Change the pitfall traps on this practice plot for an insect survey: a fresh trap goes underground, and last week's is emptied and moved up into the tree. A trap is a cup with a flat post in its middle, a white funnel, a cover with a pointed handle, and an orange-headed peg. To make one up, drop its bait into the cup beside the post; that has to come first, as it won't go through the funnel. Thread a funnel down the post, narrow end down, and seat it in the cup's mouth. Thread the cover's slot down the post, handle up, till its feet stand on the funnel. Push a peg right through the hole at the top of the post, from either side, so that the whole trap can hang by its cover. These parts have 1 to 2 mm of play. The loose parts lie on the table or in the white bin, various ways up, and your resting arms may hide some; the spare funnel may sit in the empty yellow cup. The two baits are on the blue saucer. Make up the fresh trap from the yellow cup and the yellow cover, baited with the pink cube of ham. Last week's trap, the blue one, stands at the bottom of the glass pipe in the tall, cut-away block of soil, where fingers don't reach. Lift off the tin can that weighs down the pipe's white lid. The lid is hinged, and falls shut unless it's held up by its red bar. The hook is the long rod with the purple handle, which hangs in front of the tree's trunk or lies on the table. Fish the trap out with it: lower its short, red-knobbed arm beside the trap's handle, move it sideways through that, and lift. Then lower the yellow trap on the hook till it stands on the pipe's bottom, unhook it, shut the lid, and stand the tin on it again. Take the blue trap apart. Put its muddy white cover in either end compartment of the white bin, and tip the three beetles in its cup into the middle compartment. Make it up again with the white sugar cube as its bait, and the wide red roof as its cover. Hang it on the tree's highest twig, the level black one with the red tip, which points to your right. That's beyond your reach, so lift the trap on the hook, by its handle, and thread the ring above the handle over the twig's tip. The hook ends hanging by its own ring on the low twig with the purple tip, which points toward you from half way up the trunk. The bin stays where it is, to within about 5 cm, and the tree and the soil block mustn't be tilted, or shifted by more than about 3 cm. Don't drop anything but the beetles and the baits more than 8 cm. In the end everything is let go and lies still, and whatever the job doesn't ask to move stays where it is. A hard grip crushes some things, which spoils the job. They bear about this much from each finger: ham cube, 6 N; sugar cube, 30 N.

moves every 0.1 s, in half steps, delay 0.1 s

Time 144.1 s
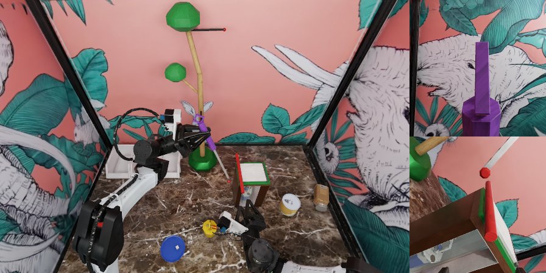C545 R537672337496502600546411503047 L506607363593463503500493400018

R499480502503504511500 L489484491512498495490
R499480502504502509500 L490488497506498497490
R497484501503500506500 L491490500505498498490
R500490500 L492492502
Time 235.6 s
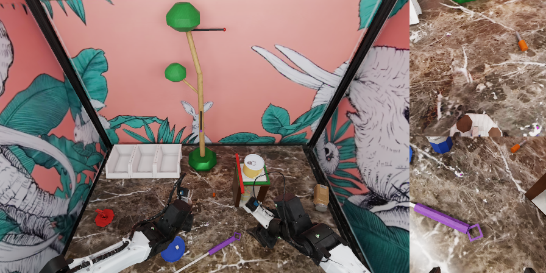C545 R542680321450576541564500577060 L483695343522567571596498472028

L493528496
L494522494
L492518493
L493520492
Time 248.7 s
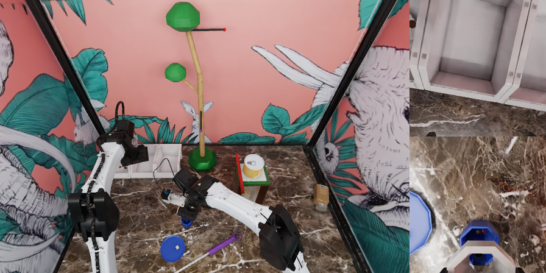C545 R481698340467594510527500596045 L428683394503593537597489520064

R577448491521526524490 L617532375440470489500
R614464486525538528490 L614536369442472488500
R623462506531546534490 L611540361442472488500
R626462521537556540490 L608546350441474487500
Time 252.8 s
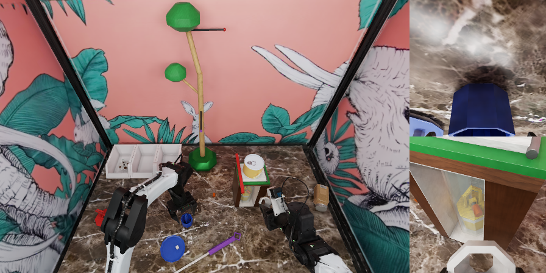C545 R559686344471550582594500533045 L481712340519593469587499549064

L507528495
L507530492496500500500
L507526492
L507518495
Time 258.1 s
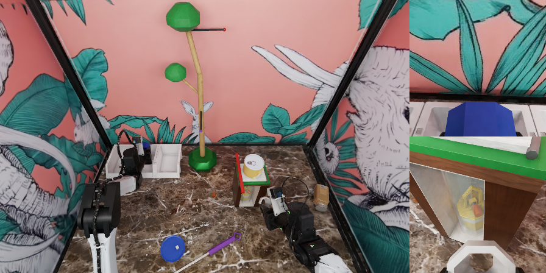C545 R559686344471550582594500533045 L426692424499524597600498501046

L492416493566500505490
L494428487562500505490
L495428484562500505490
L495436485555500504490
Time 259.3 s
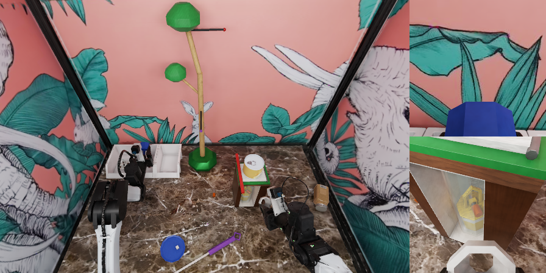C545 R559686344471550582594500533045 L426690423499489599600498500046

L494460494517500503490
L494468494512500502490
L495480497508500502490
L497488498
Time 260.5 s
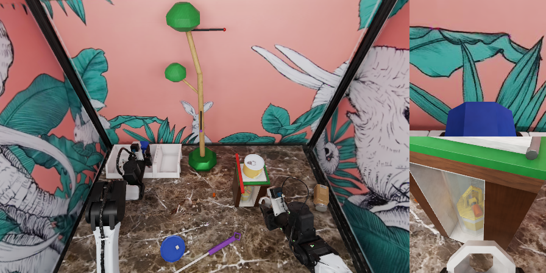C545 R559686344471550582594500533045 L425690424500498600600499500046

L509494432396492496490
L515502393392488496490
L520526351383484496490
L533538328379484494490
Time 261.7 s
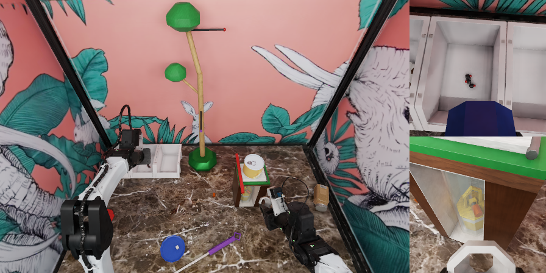C545 R559686344471550582594500533045 L432682399496578562600499508046

L499486486
L500484491
L501488494
L501496498
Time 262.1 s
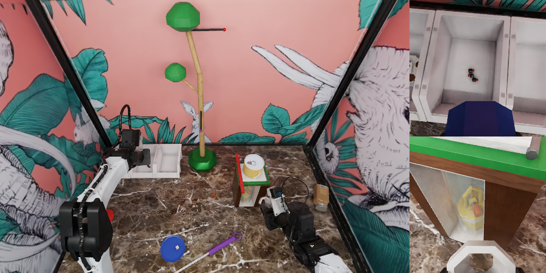C545 R559686344471550582594500533045 L431681397494579561600500510046

hold
L502504501
L500504500
L500504500
L500506500
L500504500
L500504500
L500504500
L500504500
L523522467483490493490
L545540433468482487490
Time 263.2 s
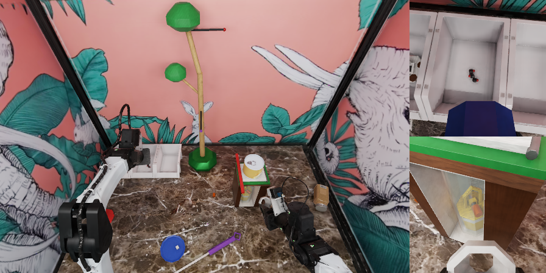C545 R559686344471550582594500533045 L431680396494579561599500510046

L577554397454474481490
L594558374446468478490
L601552367446466478490
L599548366445464480490
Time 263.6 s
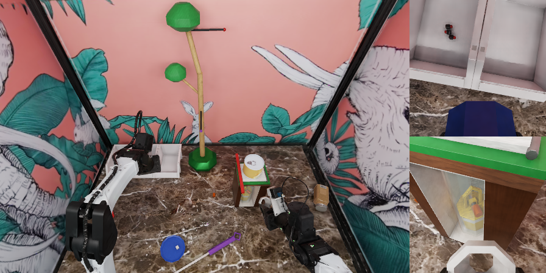C545 R559686344471550582594500533045 L445687384497590544598494519046

L598546367445464480490
L602546369446466478490
L606550369442466476490
L611556370439468477490
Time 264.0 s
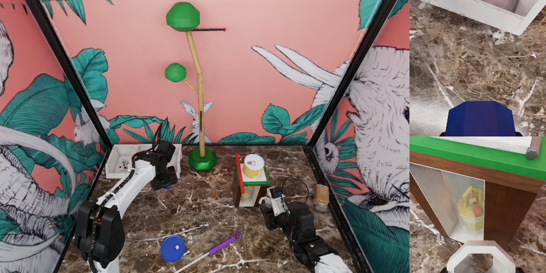C545 R559686344471550582594500533045 L461691369501597525595491531046

L612562368435468477490
L614570367432468478490
L609572364430468481490
L609568362429470483490
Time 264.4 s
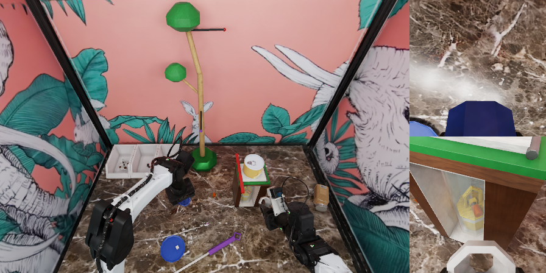C545 R559686344471550582594500533045 L483698350513599501589488544046

L596568375439476486490
L586570393446482490490
L553576427459486495490
L528582458471490498490
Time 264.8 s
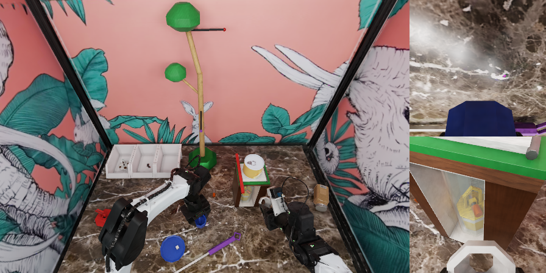C545 R559686344471550582594500533045 L498706333521595479585493553046

L506572473478492502490
L496558479484492505490
L495538484486494504490
L495526485486496504490
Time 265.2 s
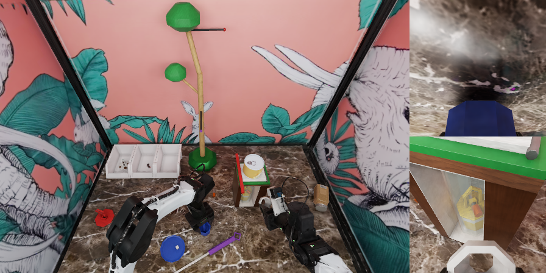C545 R559686344471550582594500533045 L501714330523594474583495555046

L495522485486496504490
L493520484485496505490
L492520482485496505490
L492520482484496505490
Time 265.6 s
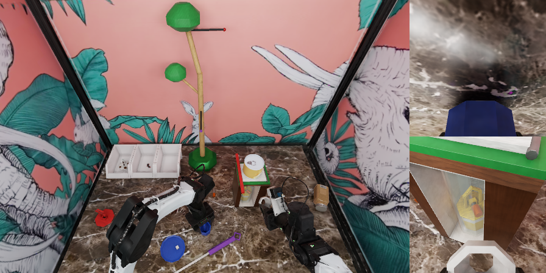C545 R559686344471550582594500533045 L502715330524594475583494555046

L492518482485498505490
L492510486488498505490
L493506489493500505490
L493506492495500504490
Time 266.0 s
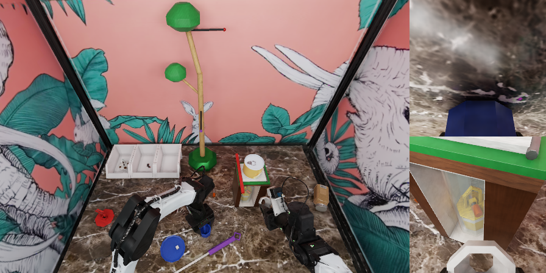C545 R559686344471550582594500533045 L502717329524593472582496556046

L492506493
L493506496
L493506496
L493506496
L493506496
L493506496
L495504497
L496504495
L496504495
L495504497
L495504497
L496504495
L495504497
L497504498
L497504498
L497504498
L497504498499500502517
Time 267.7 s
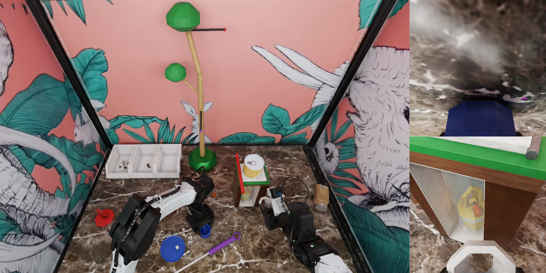C545 R559686344471550582594500533045 L501717328523592470582498557046

L497504498499500502517
L497504498499500502516
L507490508
L513480517508500493500
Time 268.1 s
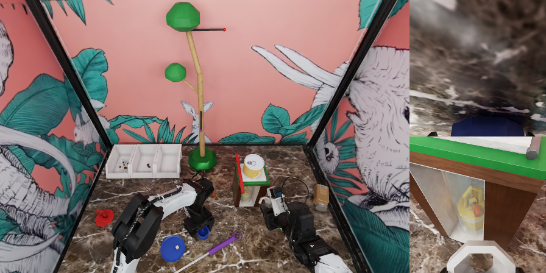C545 R559686344471550582594500533045 L499720326520592466582504557062

L513482517508500493500
L506456510505500496500
L497430505501500498500
L493398508501502498500
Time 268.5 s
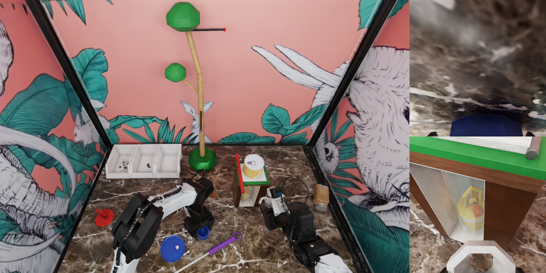C545 R559686344471550582594500533045 L499719326519592466582504557062

L490374510502504497500
L482360508520528486500
L472358500533554478500
L462398490545574477500
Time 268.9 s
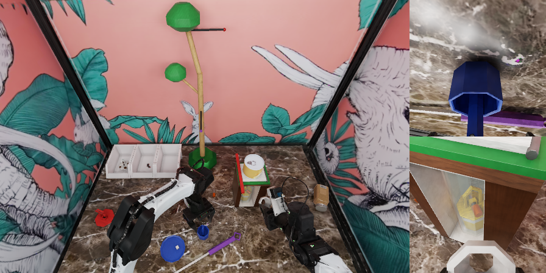C545 R559686344471550582594500533045 L499705329520592468583501555062

L460438493553584480500
L459482491556588483500
L464506491556588486500
L470510497557590484500
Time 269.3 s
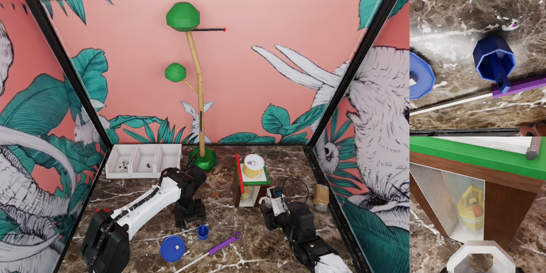C545 R559686344471550582594500533045 L490694324518596480597485517062

L474506501559590481500
L478502502560592479500
L479502500562592480500
L478502502562592480500
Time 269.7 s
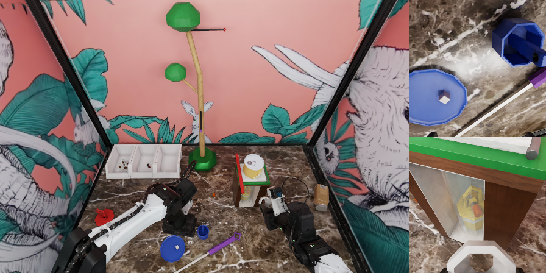C545 R559686344471550582594500533045 L482698319518598493594481473062

L479502504564590481500
L480512507563584485500
L480524511562578487500
L481536505551564492500
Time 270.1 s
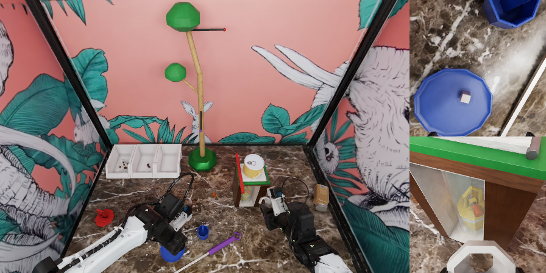C545 R559686344471550582594500533045 L474702313523597506575486435062

L481542501541550496500
L499520511532534493500
L510500522526522491500
L522482533523514488500
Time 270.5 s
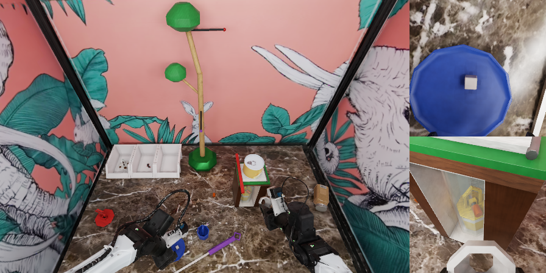C545 R559686344471550582594500533045 L468710308523597511559495419062

L522482531519508488500
L518484524515506490500
L517484523515506490500
L515486518512504491500
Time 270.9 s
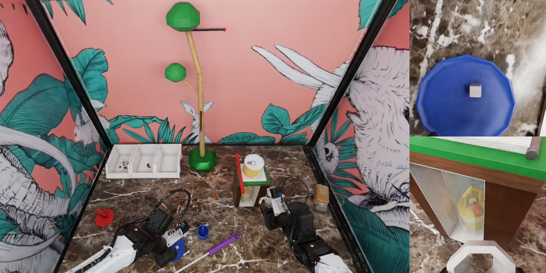C545 R559686344471550582594500533045 L469710310525596515556498417062

L511490513508502493500
L506496506
hold
L500502496
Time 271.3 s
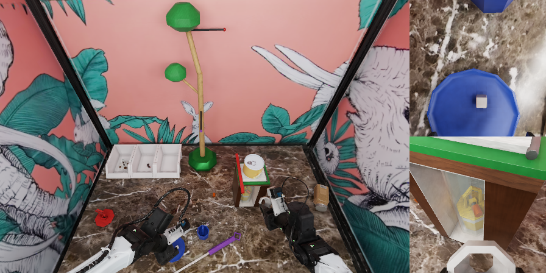C545 R559686344471550582594500533045 L471708313528594520555501416062

L500504496
L500502496
hold
hold
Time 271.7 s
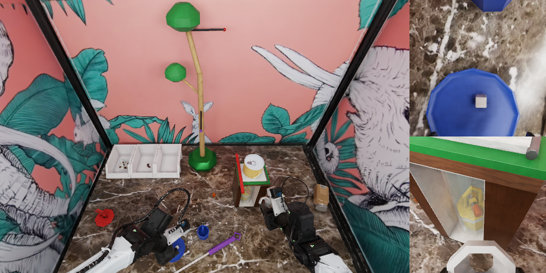C545 R559686344471550582594500533045 L471708313528594519555501416062

hold
L507516504500500500472
L513528510501500498472
L515528511501500498484
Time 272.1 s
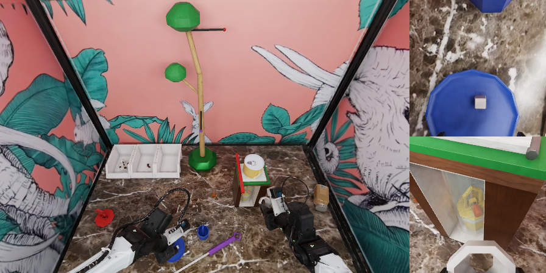C545 R559686344471550582594500533045 L471709313529594519554500416042

L515530511
L515524513
L513520510
L514520508
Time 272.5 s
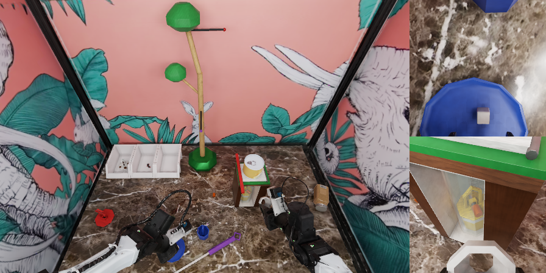C545 R559686344471550582594500533045 L472713314529594519554500416034

L513518505
L511518504
L509520500
L509520500497498501500
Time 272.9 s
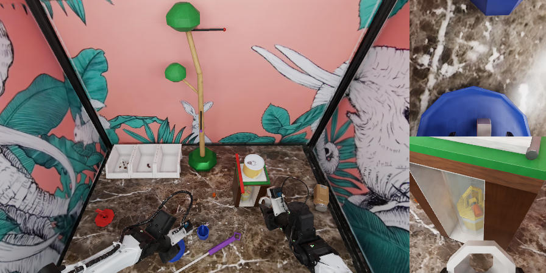C545 R559686344471550582594500533045 L473716315530593520554501416034

L507522499
L505516498
L504512498
L504506500
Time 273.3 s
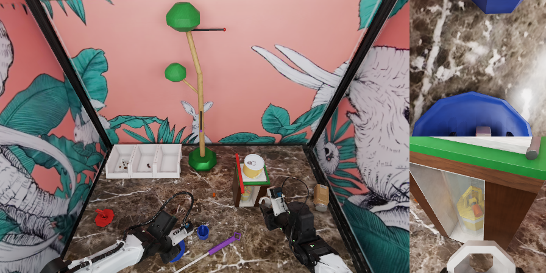C545 R559686344471550582594500533045 L473718315529594519554500416034

L503506499
L504506498
L504506498
L502506497
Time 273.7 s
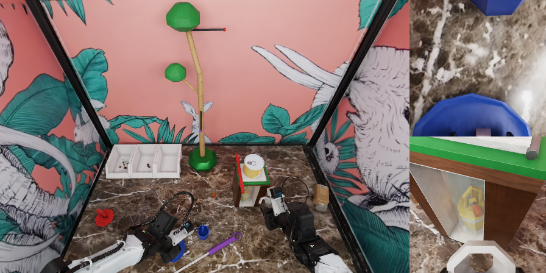C545 R559686344471550582594500533045 L474718315530594519554500416034

hold
hold
hold
L497502501499500502476
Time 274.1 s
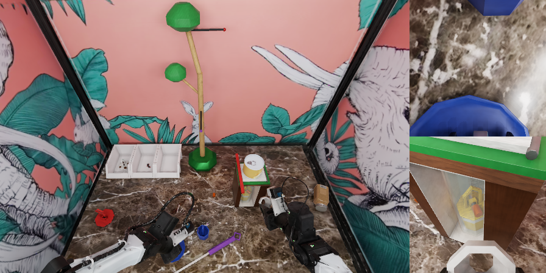C545 R559686344471550582594500533045 L474719315530594519555500416034

L497502501501500503476
L499500502501500503488
hold
hold
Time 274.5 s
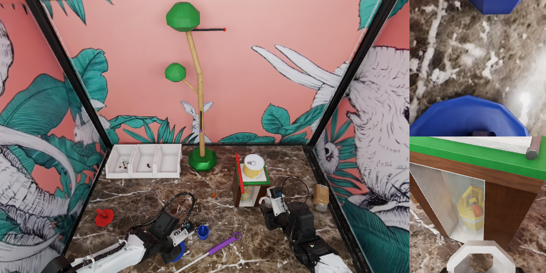C545 R559686344471550582594500533045 L474719314529594519555500416010

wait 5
L495478493496502502500
L490458485491504504500
L517432498495536497500
L546416512502568488500
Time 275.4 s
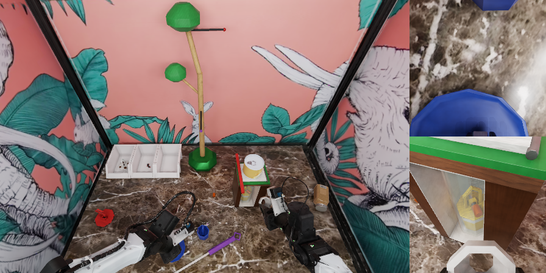C545 R559686344471550582594500533045 L474716314527595517554500416010

L566424526505588482500
L568444530503594483500
L563472527499590486500
L560486527499586486500
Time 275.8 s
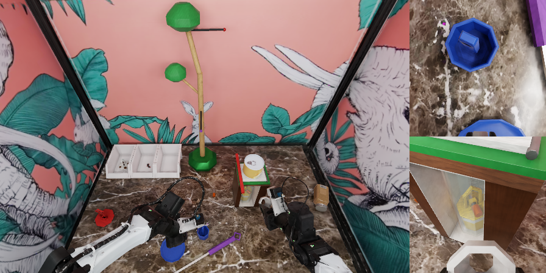C545 R559686344471550582594500533045 L484705322537593509521501402010

L554494526499570486500
L547496527499556486500
L529494510498538487500
L514492499497524489500
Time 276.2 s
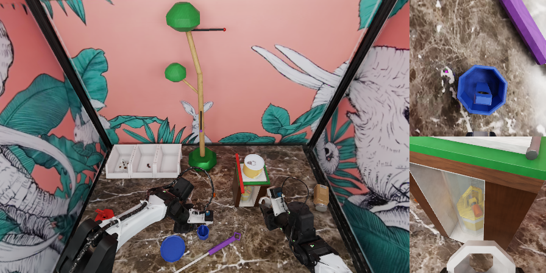C545 R559686344471550582594500533045 L492705329541591497490501401010

L504490489496514491500
L503490490495510493500
L504490493495506493500
L504490493495506493500
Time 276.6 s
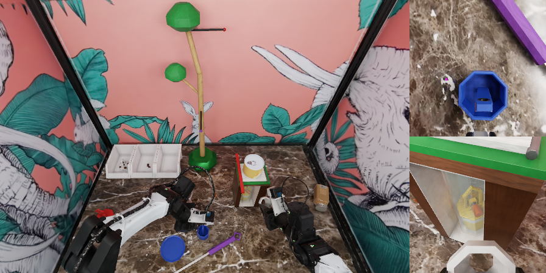C545 R559686344471550582594500533045 L493705329541591494483501401010

L503494495495504493500
L503496495496502495500
L502498497
hold
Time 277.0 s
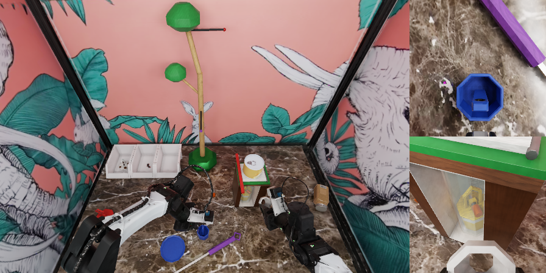C545 R559686344471550582594500533045 L493704329544589492482500402010

hold
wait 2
L505512503
L510520503503500499500
L514524503
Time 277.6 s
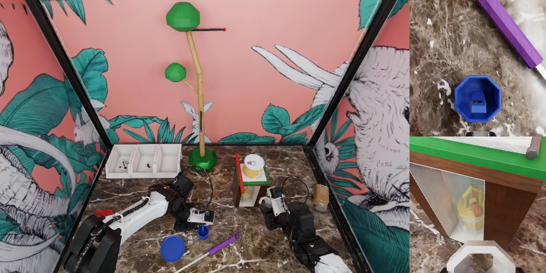C545 R559686344471550582594500533045 L494704328544589491481499402010

L511518504
L510520499
L508524493
L508528491
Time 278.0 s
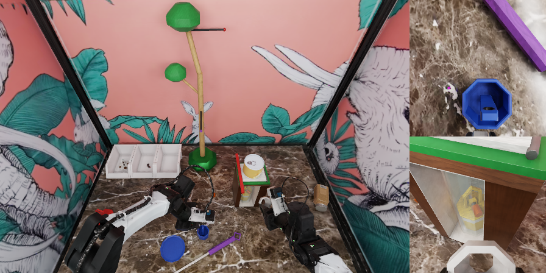C545 R559686344471550582594500533045 L495706330545589492481501402010

L506530490
L508528491498498503500
L507522492
L504518493
